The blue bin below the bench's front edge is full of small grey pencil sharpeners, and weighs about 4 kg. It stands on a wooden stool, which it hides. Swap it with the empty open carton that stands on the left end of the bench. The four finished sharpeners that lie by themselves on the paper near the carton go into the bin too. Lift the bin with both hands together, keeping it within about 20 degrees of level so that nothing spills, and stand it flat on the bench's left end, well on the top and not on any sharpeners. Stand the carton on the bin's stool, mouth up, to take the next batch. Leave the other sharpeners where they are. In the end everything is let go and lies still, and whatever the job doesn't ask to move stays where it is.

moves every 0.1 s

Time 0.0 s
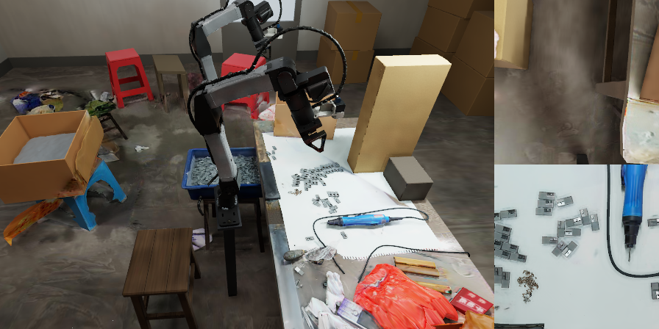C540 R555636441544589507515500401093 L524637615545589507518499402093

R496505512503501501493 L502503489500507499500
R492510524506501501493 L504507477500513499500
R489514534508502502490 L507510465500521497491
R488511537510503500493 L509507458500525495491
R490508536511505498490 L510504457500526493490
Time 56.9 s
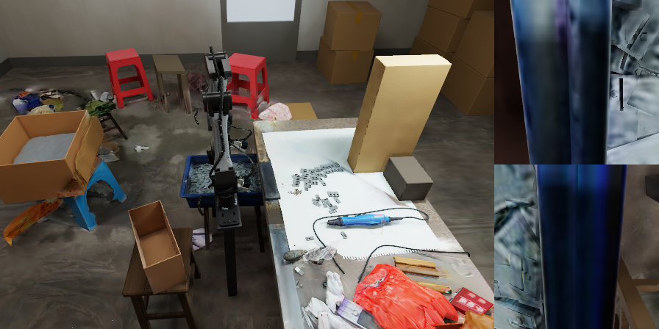C540 R479748486506600501503500400017 L474747551509600502504501400037

R503500501 L500502498499499500460
R503500501 L500502499499499500473
R503500501 L500501496498499501484
R503500501 L500501496499499501484
R503500501 L500501496499499501484
R503500501 L500502496
R503500501 L500501495
R503500501 L500501495
R503500501 L500502495
R503500501 L500502496
R503500501 L501501495
R503500501 L500501496
R503500501 L500502496
R503500501 L500501495
R503500501 L500501495
R503500501 L500501495
R503500501 L500502496
R503500501 L500501495
R502492501 L500493498
R500484500 L500484500
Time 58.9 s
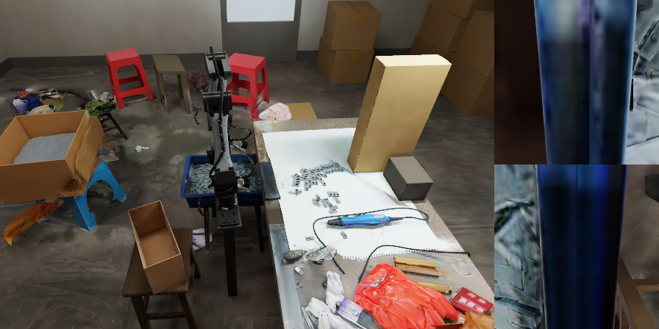C540 R479748486506600501503500400017 L474746552509600502504502400017

R500475500 L500475500
R501466499498500498490 L500467500
R491469495497499497490 L487472496499499500490
R481477492497498496490 L474480493500498499490
R471481492497497496490 L463484492500496499490
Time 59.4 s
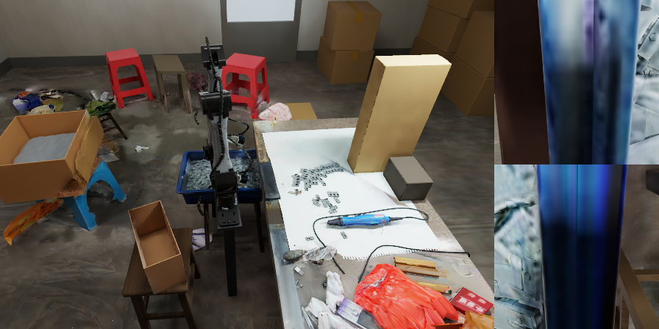C540 R474741486506600501504501400017 L469740552510600501505500400016

R467479492497496498490 L457482492500494501490
R469475492497496498490 L459478492501494501490
R477461492497497497490 L468463492501495500490
R484447492497497497490 L476450492501495500490
R494431494497498496490 L487434495501496499490
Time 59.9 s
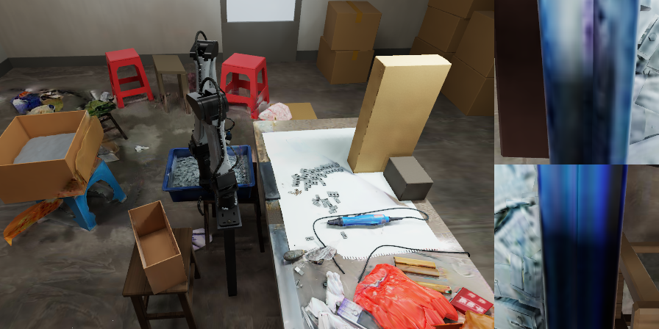C540 R462733485504600502507501400017 L454732550508600501509500400016

R500422495497498496490 L495424496501497499490
R504417496497499496490 L500419497501497499490
R505414496497499496490 L502416497
R508413497497499496490 L504415498
R510412499498499496490 L506413499
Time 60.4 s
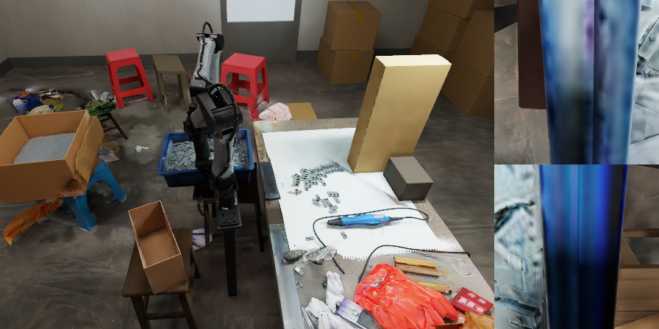C540 R461709484506600499507499400017 L453707550509600501509501400016

R517416504499498497490 L514418504501499499490
R524419509501499497490 L522422508
R533432514502499497490 L532435513
R538443517502498497490 L537445515499500498490
R540451518503498497490 L538453515498500498490
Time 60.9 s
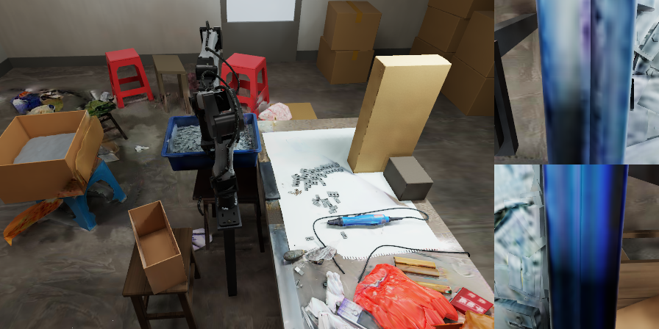C540 R470691489507600496506496400018 L462690555509600504509504400017

R542459519503498496490 L540460516497500497490
R543464520503498495490 L542466516497500496490
R544468522504498495490 L544470518497500495490
R545470523504498494490 L545472518497501495490
R546471522504499493490 L547473518497501494490
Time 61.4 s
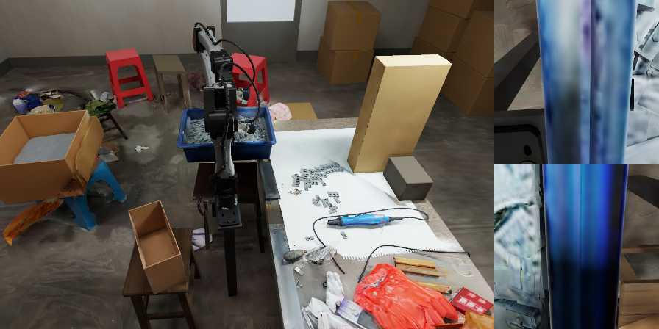C540 R485687497505600496506496400018 L477686563508600504508504400017

R546471522504499493490 L547473517497501493490
R547471521504499492490 L548473516497501493490
R548469520503499491490 L550472515497501492490
R549468518503499490490 L552471513496501491490
R551467516503499490490 L554470511496501490490
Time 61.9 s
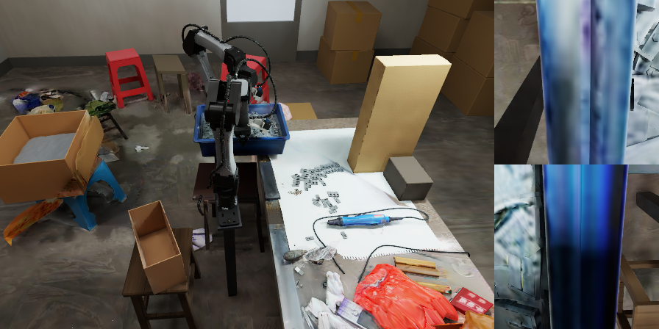C540 R500688506504600497506496400018 L492686572506600505509504400017

R553466515504499489490 L556469509497501489490
R554465513504500488490 L558468508497502488490
R555463513504500487490 L561466507497502487490
R557462513504500486490 L562465507497502486490
R558460512504500485490 L563464506497502485490
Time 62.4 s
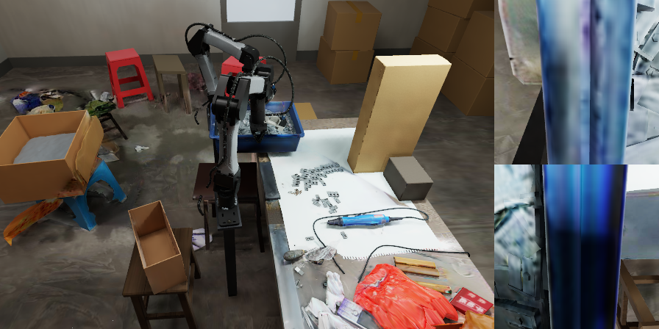C540 R515688512503600496506496400018 L508686577505600504508504400017

R559459511504500484490 L564462505497501485490
R560458510504500484490 L565461504497501484490
R561456509504500483490 L566459503497501483490
R562455509504499482490 L567458503497501482490
R563454508505499482490 L568457503497501482490
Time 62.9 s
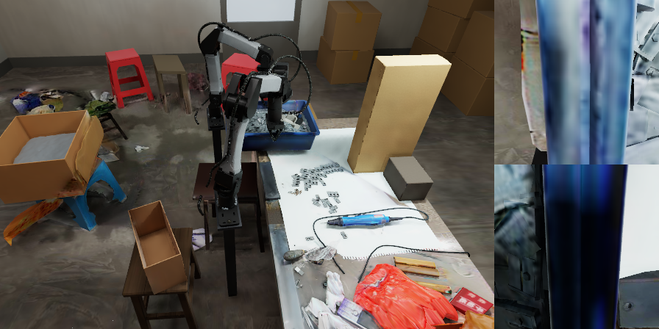C540 R532688515503600496506496400018 L525686581505600504508504400017

R563452508505500481490 L569455503497501481490
R564450506504500481490 L570453501497501481490
R550449504504500481490 L555453499498501481490
R550448503504499481490 L555452499498501481490
R552446502505500481490 L556450498498501481490
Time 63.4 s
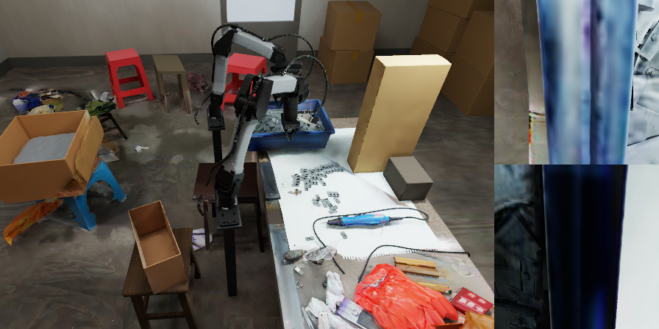C540 R548688517505600496507496400018 L540687583507600503509502400017

R558446503505500482490 L563449499498501482490
R548447503505500481490 L553449500499500482490
R551446503505499480490 L556448499499500480490
R551443503506500480490 L554445499499500480490
R540441502505500481490 L544444500499500482490
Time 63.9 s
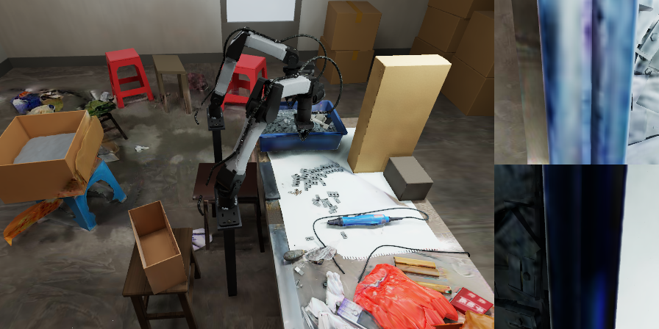C540 R562690517504600496507495400018 L554688583506600502509501400017

R534449502505500481490 L539452500500500481490
R530456502506500481490 L534459500500500481490
R522469503505500484490 L527472500500500484490
R519478504505500486490 L524481501500500486490
R517478505505500486490 L522481502500500487490
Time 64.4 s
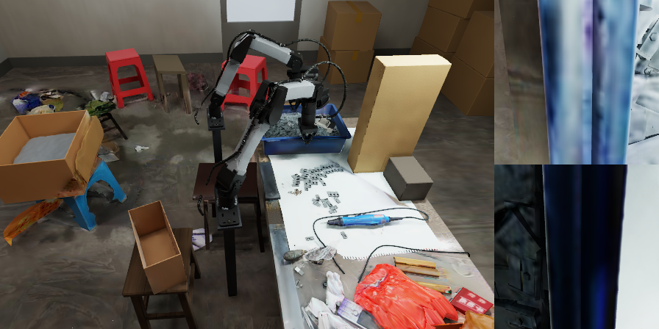C540 R565695517504600496506496400018 L558694582506600501508501400017

R516478506505500488490 L519481503500500489490
R514478505505500490490 L519478502500500489490
R512482505504500492490 L516482503501500491490
R510487506504500493490 L515486503501500493490
R509490506504500494490 L514488503501500494490
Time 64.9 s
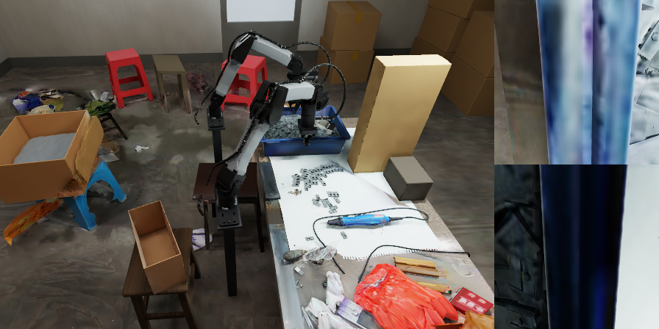C540 R565696517504600496506496400017 L558695583506600500508500400017

R509493506504500495490 L514491503501500494490
R508496506504500496490 L513494503501500495490
R508498506504500496490 L512497503501500496490
R507501507504500497490 L512499503501500497490
R506503507504500498490 L511502504
R506503507504500498490 L511501504
R506503507504500498490 L511501503
R506503507504500498490 L511501503
R507503507504500498490 L511501502
R506503507503500498490 L511501503
R506503507503500498490 L511501502
R506503507503500498490 L511501502
R506503507503500498490 L510501501
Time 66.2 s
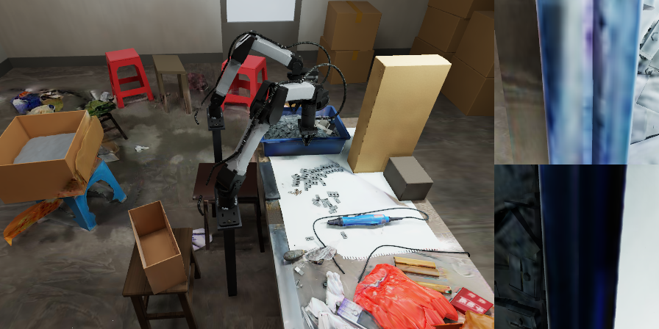C540 R565696517504600496506496400017 L558695583505600500508499400017

R506503507503500498490 L511501502501500497490
R506503507503500498490 L511501502501500497490
R506503507503500497490 L510501502501500497490
R506503507503500498490 L511501502502500496490
R506503507503500498490 L510501502502500496490
R503501502503500497518 L505500503502500496519
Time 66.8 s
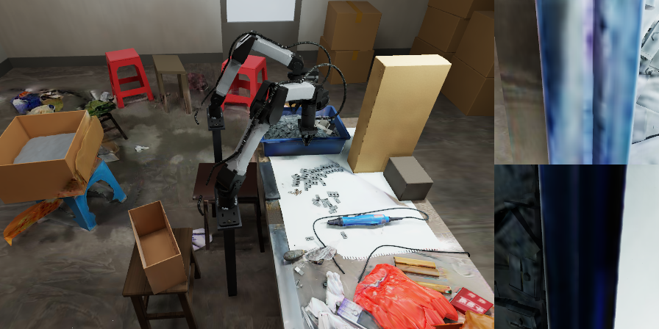C540 R565696517504600497506496400018 L558695583504600499508499400017

R500500497503500498518 L500500504502500496519
R500500497503500498516 L500500504501500496517
R498493496 L490500500
R492478496501500497500 L482479498498502500500
R486462496501500496500 L475460497498503498500
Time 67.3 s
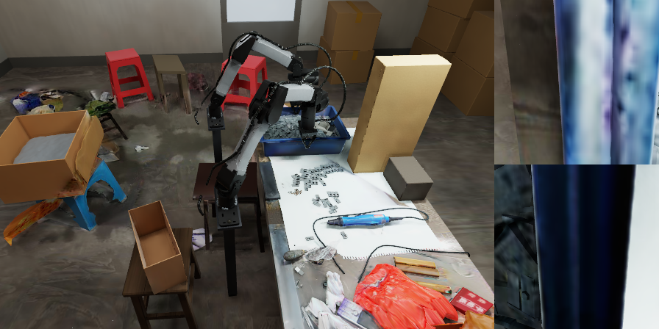C540 R566697517506600499506499400034 L561696584511599503507502400034

R479442495501499493507 L466439496498505495508
R475425495501500491507 L460423496498506493508
R470421490500499490507 L453430492498508495507
R470425484500499490500 L448445487498511498500
R474442471499498492500 L445470480498514501500
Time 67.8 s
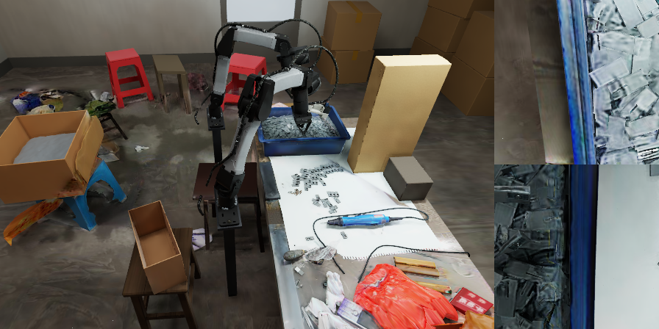C540 R559676517518598503508501400044 L553671582525597501498502400044

R477457462499497493500 L442489476498517503500
R478471455498496494500 L440500474498518503500
R480478454498494494500 L443501472497519502500
R486479456499494492500 L449499472496518500500
R489478458501493491500 L452497472495518499500
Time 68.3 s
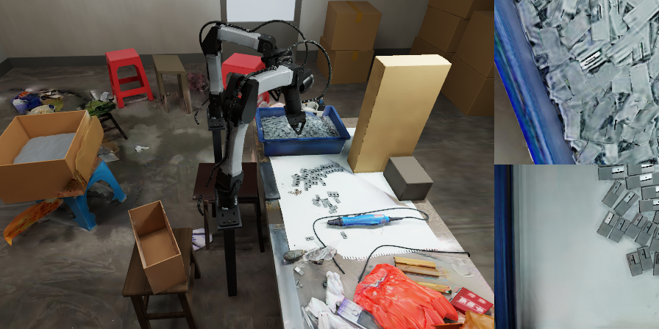C540 R551668501523597502512499401044 L535672573524597498475504403044

R489478460501492491500 L453498472495518499500
R489478461501492491500 L452500472495518499500
R489480466501492492500 L451501472494518499500
R490482469501492492500 L451502472494518500500
R490485472501493493500 L452503474494517500500
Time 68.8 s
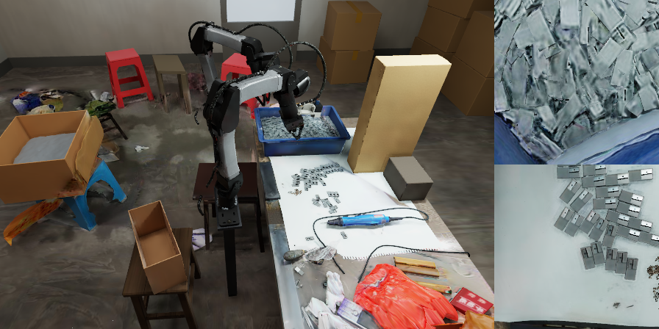C540 R548663487531595506519500402044 L520672563527596490452505413044

R493488482501494495500 L452504474494518501500
R495490491500495497500 L451506475494517501500
R496493498500496498500 L452506475494517501500
R496494498 L451507476494517502500
R496494498 L452508477494516502500
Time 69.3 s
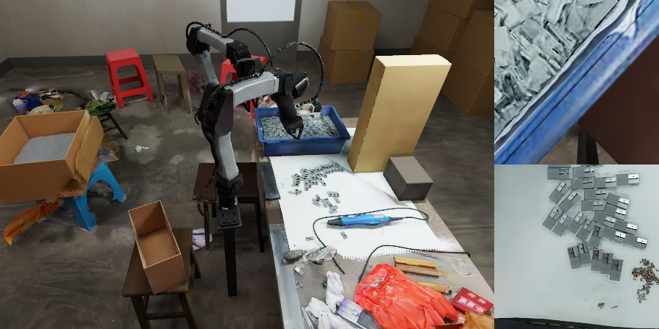C540 R547662484534594507522499402044 L504674551526595481430505429044

R496494498 L454509479494514502500
R496494498 L454509480494514502500
R496495498 L455510480495513502500
R496497499 L456510481495513502500
R497499499 L457510482495513502500
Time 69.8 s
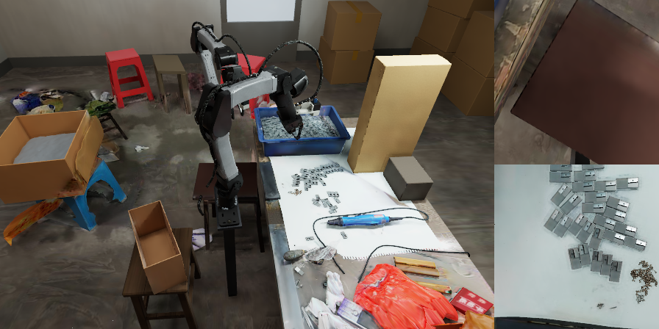C540 R547660484535593508523499403044 L488678541521594472414503448044

R498501499 L458510483495513502500
L459509483495512502500
L459510482495513503500
L460511482496513503500
L461512483497513503500
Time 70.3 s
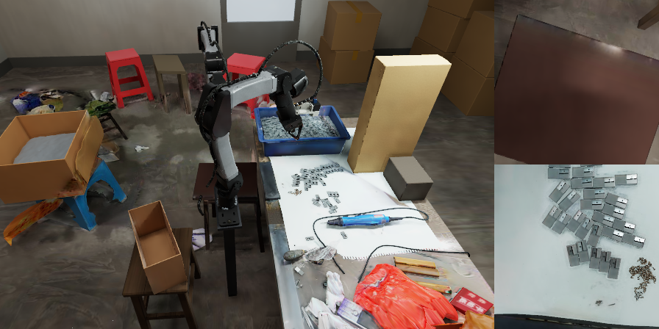C540 R546660484535594507523499403044 L473681531514592463405503469044

L461513483497513503500
L461513482497513503500
L461513482497513503500
L462514481497514503500
L462513481497514503500
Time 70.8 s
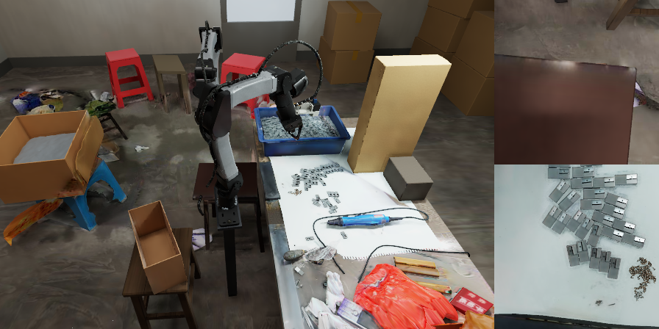C540 R546660484535594507523499403044 L458686521506591459400503490044

L463513480497515503500
L463513479497516504500
L463511476496517504500
L463508474496517505500
L461505470495518505500
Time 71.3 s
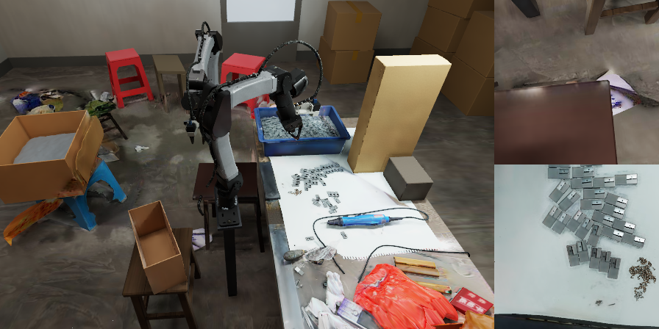C540 R546660484535594507523499403044 L446694512500591458401504510044

L460503468494519506500
L460504469494519506500
L461505469495520507500
L461506469496520507500
L462505469496520507500
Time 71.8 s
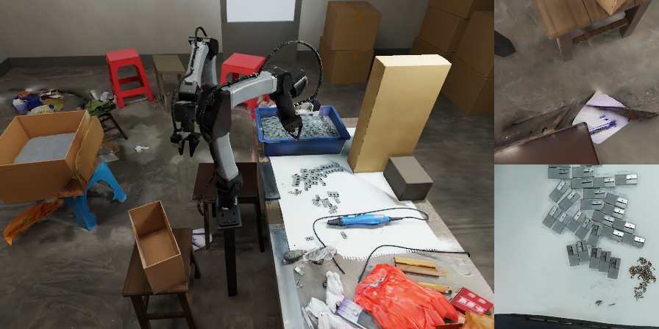C540 R546660484535594507523499403044 L435700499489589456405504531044

L462505470496520507500
L461506471497521507500
L462506471497520507500
L461507472498521507500
L461507473498521507500
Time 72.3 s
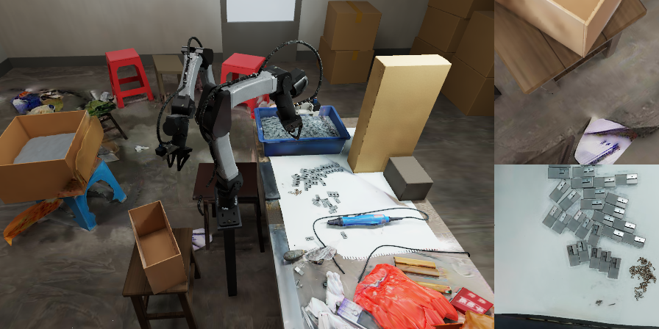C540 R546660484534594507523499403044 L424706484479588457414503550044

L462507474498521507500
L462507476499521507500
L462508476500521507500
L462508478500521507500
L462509481502522507500
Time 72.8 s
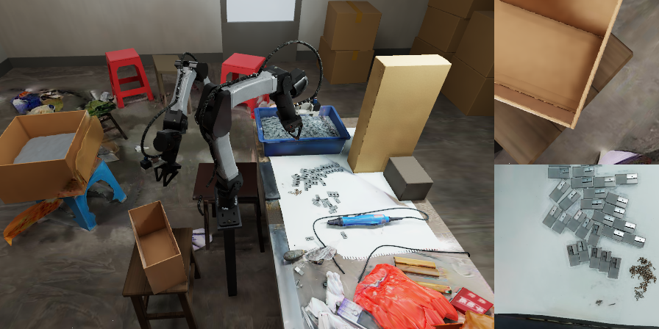C540 R546660484534594507523499403044 L413712469467585458426505567044

L463511485503522507500
L465511487504521506500
L473507498505516506500
L476506502506515506500
L478504505506513506500
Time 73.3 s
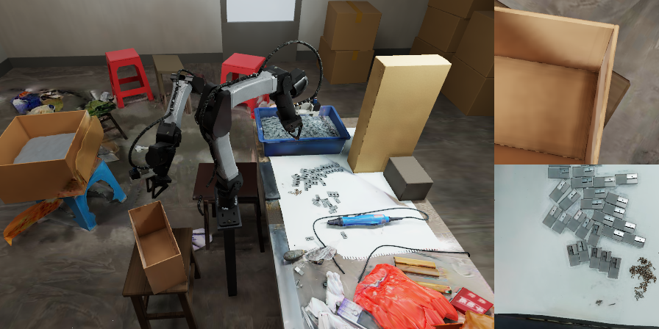C540 R546660484534594507523499403044 L405716459459583463439505579044

L478503502505512506500
L480504505506511505500
L481504508507510505500
L483502509507509505500
L484502510507508505500
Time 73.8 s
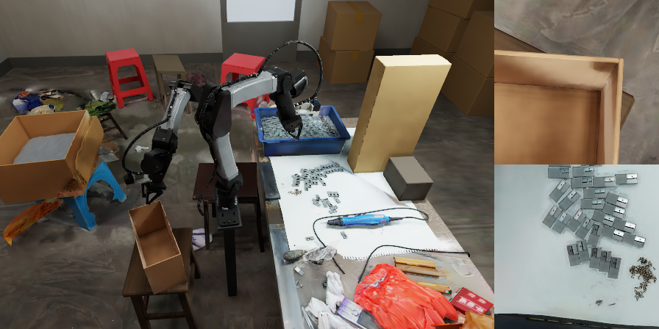C540 R546660484534594507523499403044 L401719454456583466446506584044

L485501511507508506500
L485501510506508506500
L485501511507507506500
L487500512507506505500
L489499514507505505500
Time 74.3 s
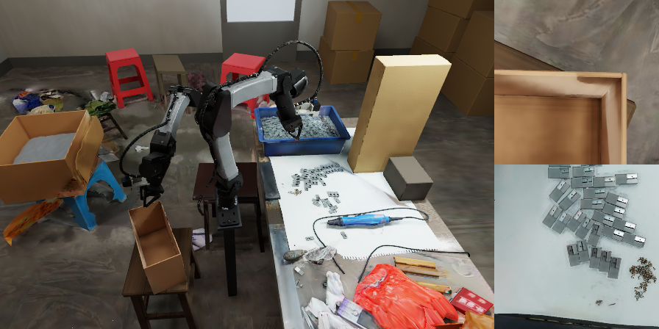C540 R546660484534594507523499403044 L399720452454583468450505586044

L490498516506504505500
L490497515506504505500
L490497515506504506500
L490497515506504506500
L491497513505503505500
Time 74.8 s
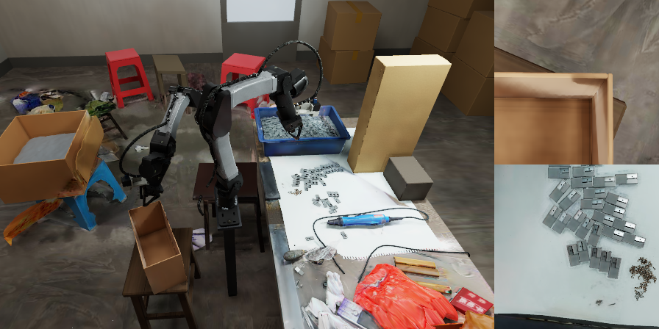C540 R546660484534594507523499403044 L398720454452583472452502588044

L493497510504502504500
L496498507503501502500
L498497504
L500496500
L501496499
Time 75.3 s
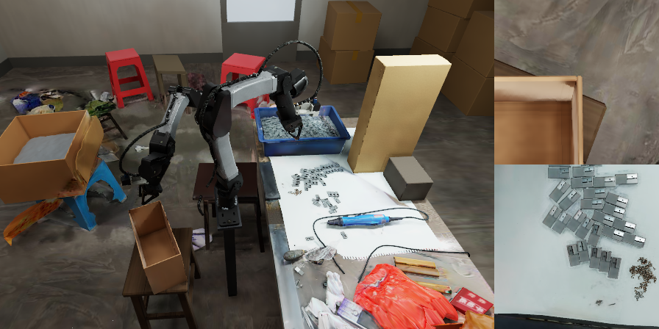C540 R546660484534594507523499403044 L396721456449583476454498589044

L501496498
L501496498
L501495498
L501496498
L501495497
L501495497
L501495497
L499508498
L498522499
L498534500
L497544499
L497548499
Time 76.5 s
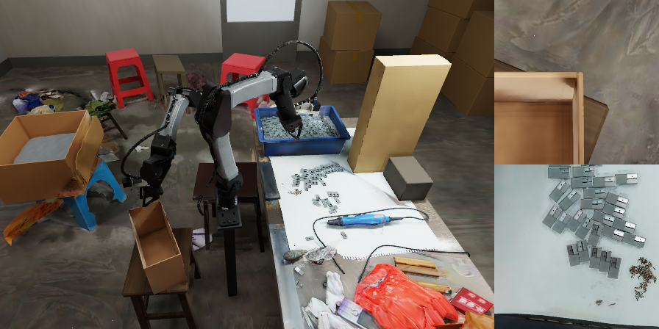C540 R546660484534594507523499403044 L396724456448582474453499588044

L498555500
L500550504
L501540505
L501529504
L500523503
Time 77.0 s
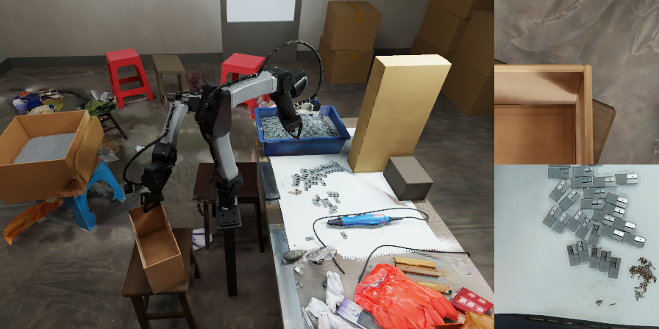C540 R546660484534594507523499403044 L395732456448581473453499588044

L501524504502501499460
L501522505502501499460
L501517504502501499477
L502512502
L502512502
L503512502
L502512502
L502496503
L502480504
L500470515502497498498
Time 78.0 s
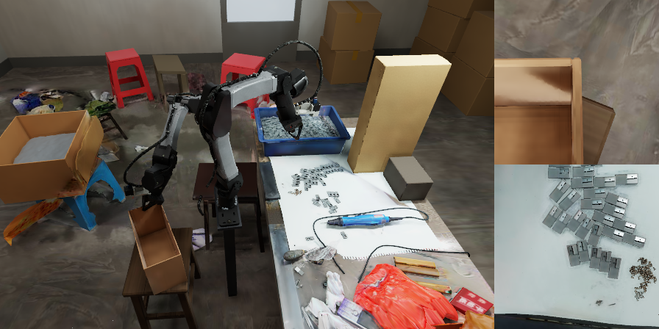C540 R546660484534594507523499403044 L395734456448581474454499589003

L499460525502495498498
L497459538502492499498
L493458540501490500498
L490461536498488502498
L490462531496487502498
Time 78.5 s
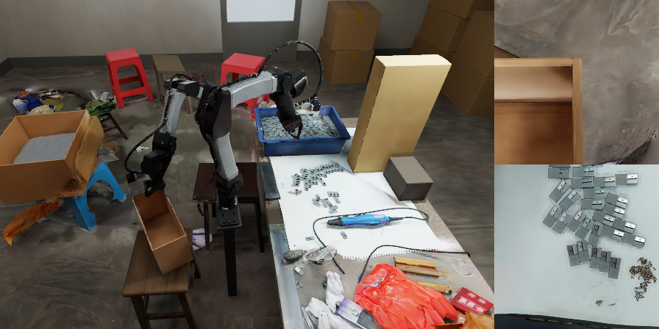C540 R546660484534594507523499403044 L394731475453585476449496586003

L490462527495487503498
L491460525494486503498
L491459523493486504498
L491459523492486504498
L492458521491485504498
